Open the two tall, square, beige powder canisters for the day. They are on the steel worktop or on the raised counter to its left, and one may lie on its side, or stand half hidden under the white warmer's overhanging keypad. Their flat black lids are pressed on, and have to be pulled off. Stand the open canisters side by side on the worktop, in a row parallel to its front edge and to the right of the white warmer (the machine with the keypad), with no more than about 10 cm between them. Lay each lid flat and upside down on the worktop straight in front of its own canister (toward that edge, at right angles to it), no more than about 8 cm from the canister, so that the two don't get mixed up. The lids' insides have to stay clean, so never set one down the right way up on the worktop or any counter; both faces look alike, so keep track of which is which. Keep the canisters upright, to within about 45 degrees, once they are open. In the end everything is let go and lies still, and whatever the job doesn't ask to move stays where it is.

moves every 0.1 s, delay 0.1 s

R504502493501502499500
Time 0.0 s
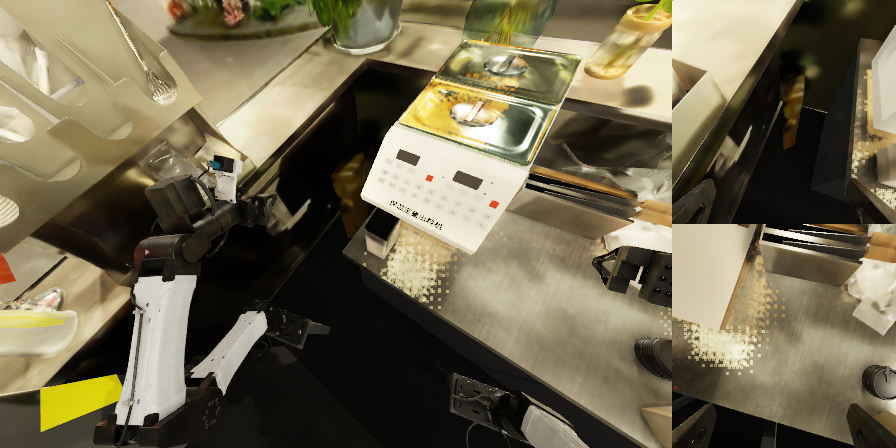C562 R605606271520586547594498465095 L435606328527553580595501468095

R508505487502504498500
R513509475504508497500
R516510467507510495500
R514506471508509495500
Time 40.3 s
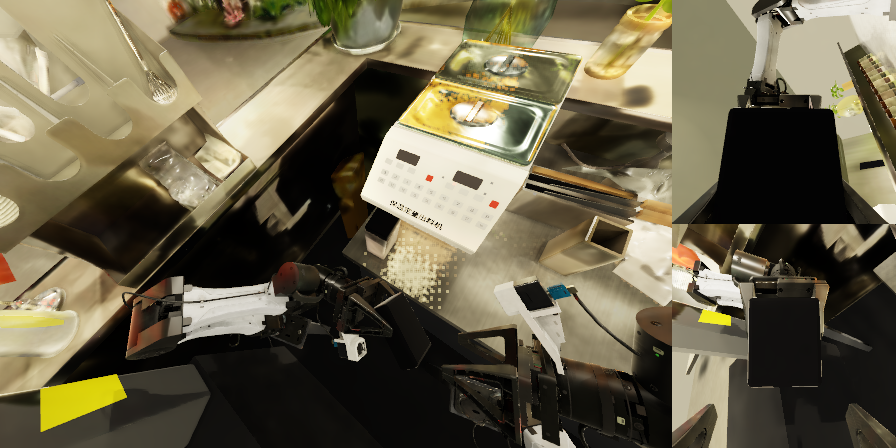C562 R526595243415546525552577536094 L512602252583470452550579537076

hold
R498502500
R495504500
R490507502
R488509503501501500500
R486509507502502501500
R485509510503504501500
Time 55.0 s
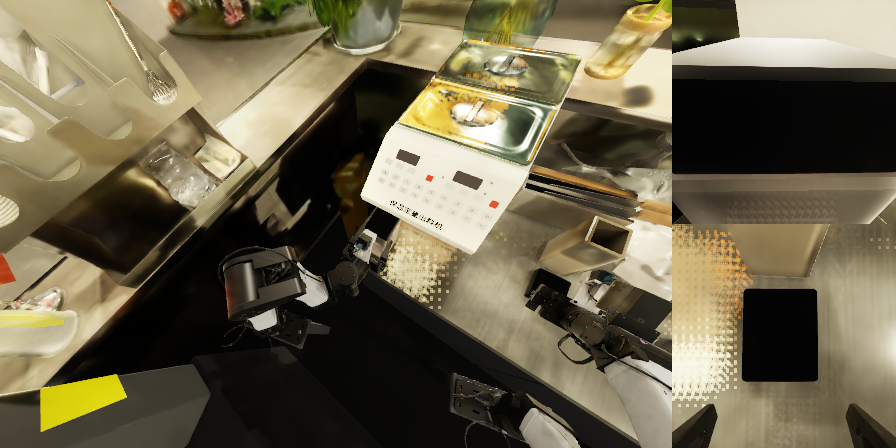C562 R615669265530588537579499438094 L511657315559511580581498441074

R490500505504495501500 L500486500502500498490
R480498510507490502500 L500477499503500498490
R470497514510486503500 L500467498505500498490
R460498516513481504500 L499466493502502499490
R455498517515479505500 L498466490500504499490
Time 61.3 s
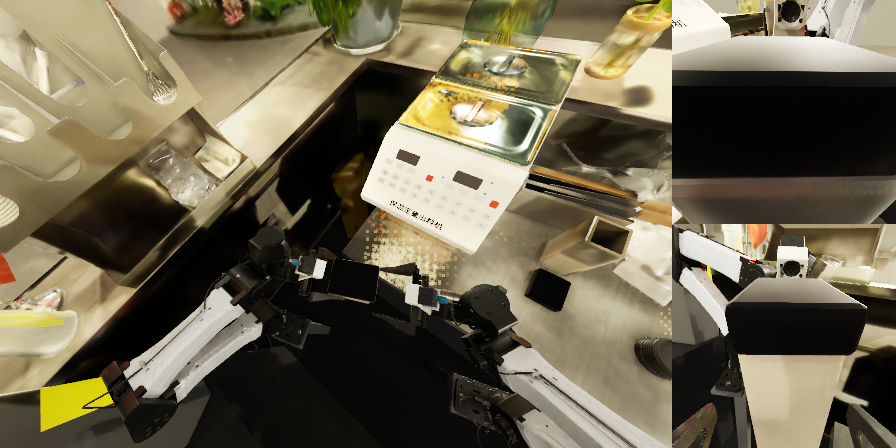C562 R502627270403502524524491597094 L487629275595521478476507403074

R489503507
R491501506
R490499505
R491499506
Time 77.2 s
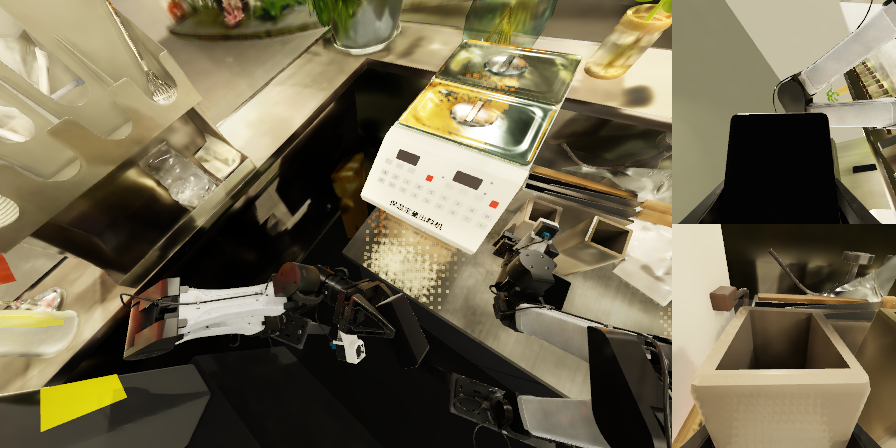C562 R610654312560519578580494440070 L512602251583472451548581534070

R510489516511501497490 L500499504502498497490
R505494509509500497490 L500498505501498498490
R502497505508500498490 L500498506500497499490
R502497504506500498490 L501499506
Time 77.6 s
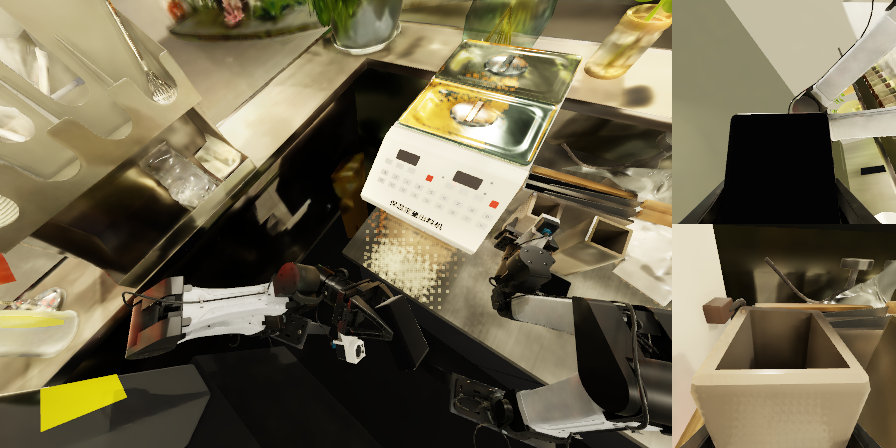C562 R612655316561513578579497439070 L512602251581471450550579536070

R502500503504500498490 L501499506499497500490
R502502503503500499490 L501499506
R502505502 L501499505
R502504502 L501499504
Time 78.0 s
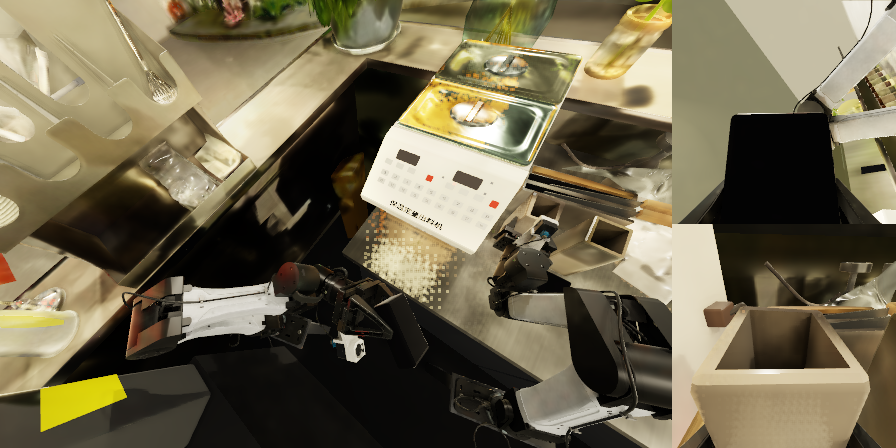C562 R612655316561509579579499439070 L512602251582471450550579536070

R502507502 L501499503
R502510501 L501499502
R502510501
R502509501
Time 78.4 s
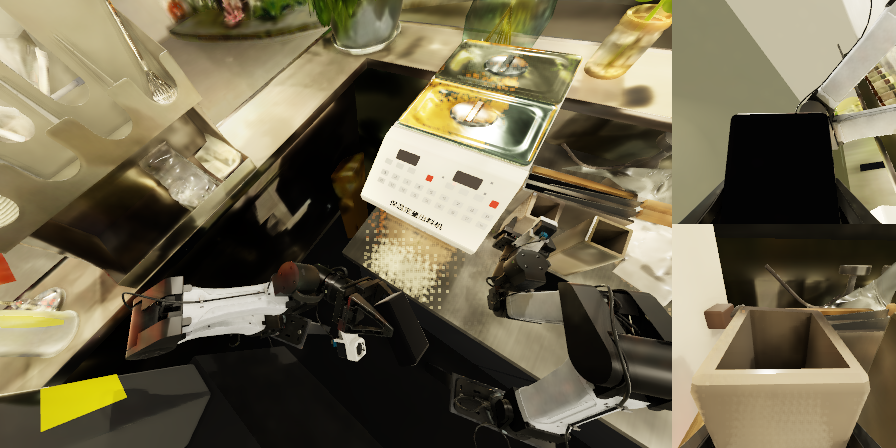C562 R613656317561507579579499439070 L512602252582471451550579537070

R502509501
R502509501
R502509501
R502509501
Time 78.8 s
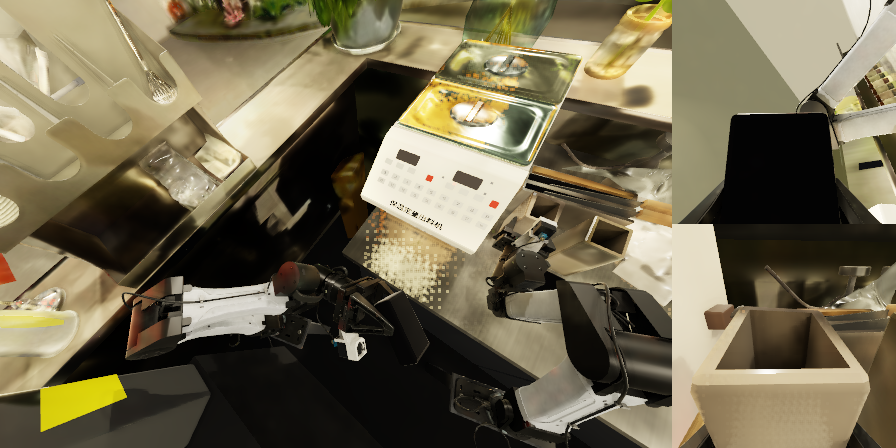C562 R613656317561506579579499439070 L512602252583471452549579536070

R502509501
R501508500
R501508500497500501490
R500508499497500501490
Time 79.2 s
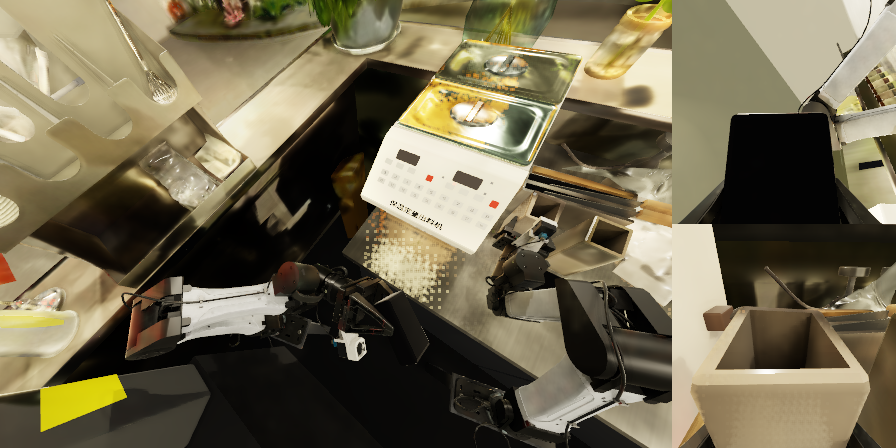C562 R613656317562506579579500438070 L512602252583471452549579537070

R500508499497500501490
R500508499497500501490
R500508499497500501490
R500508499497500501490
R500507499497500501490
R500507499497500501490
R500507499497500501490
R500507499
R500507499
R500507499
R500507499
R500507499497500500525
R500507499497500500525
R500506499497500500523
R498499500
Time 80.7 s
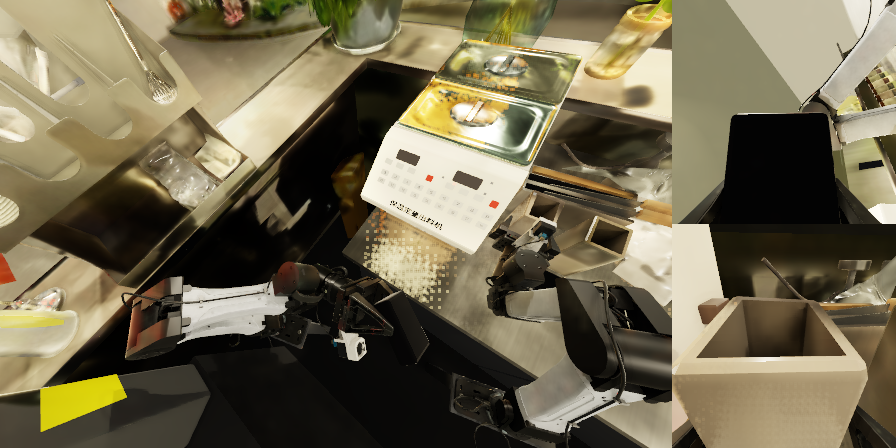C562 R614659317562510578578498438093 L512602252583471452549579536070

R497494501
R497493501503499498500
R495491497501500499500
R493491493500500501500
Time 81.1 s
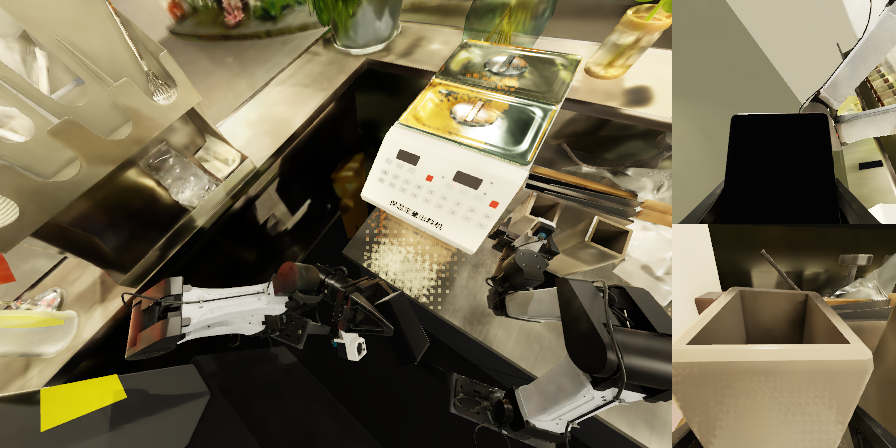C562 R614659317562510578578498438094 L512602252583471452549579536070

R492491489498500502500
R489488488498500502500
R488487486497500503500
R487490483496501504500
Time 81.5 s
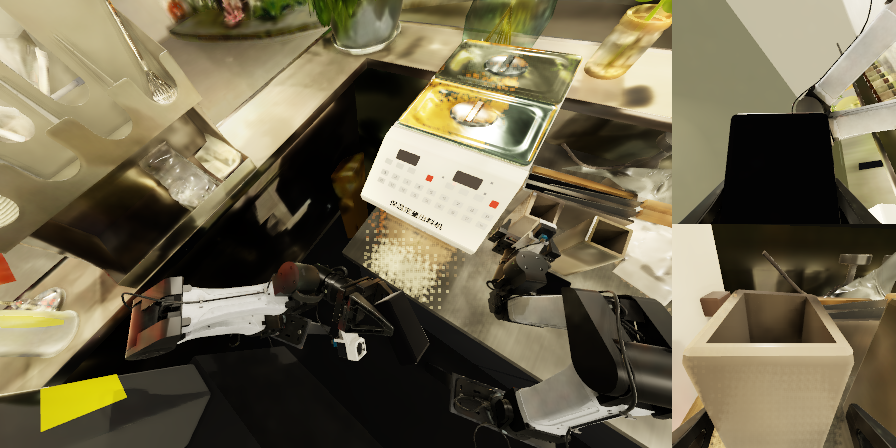C562 R611657314561513578579498439094 L512602252583471452549579536070

R483492479493499506500
R480492478492496508500
R475493478491491511500
R472495479491486513500
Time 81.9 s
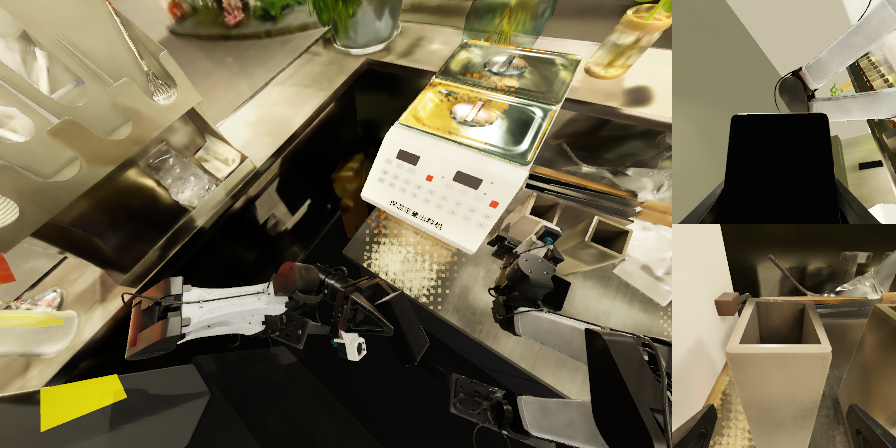C562 R606651308558519579581501441094 L512602252583471452549579536070

R466500480489481514500
R462504480488478515500
R459506479487477515500
R457506477487476516500
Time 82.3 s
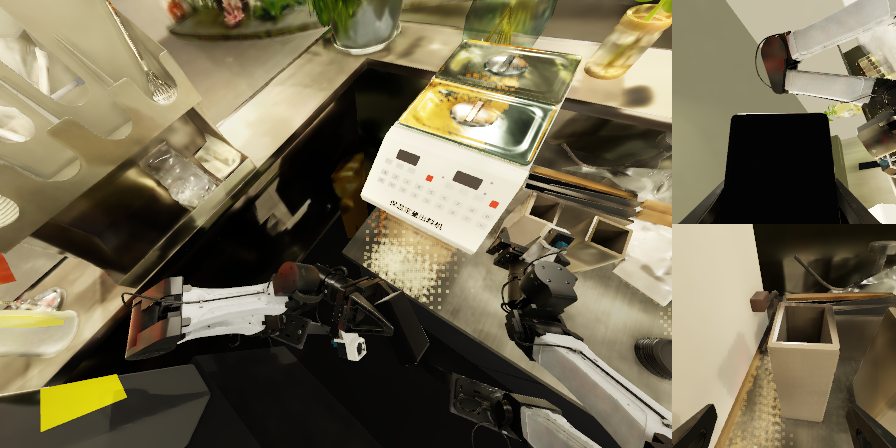C562 R598645304542527587589508455094 L512602252583471452549579536070

R456506475487477516500
R455503474487477516500
R465504481489483513500
R466498481491483512500
